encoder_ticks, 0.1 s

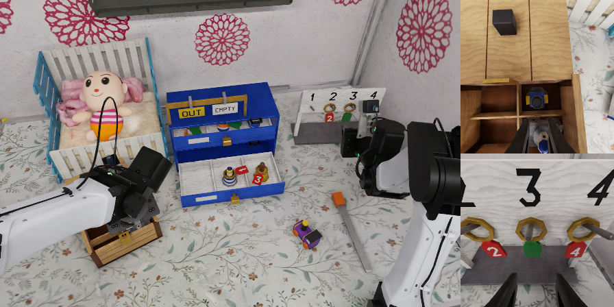R joints -18 111 43 50 -9 -4, 473 -430 83, 95 -13 -30, -14 -99 0, 43. L joints -37 98 62 -37 -27 -53, 329 144 76, 51 19 -84, 33 -95 -2, 21. Camera -119 2 745, 65 -12 -76, -18 -98 0
1842,3313,2535,2622,1940,2006,43,1623,3160,2753,1632,1745,1447,21

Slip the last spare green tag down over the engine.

1850,3318,2546,2630,1941,2011,44,1619,3140,2766,1605,1733,1426,21
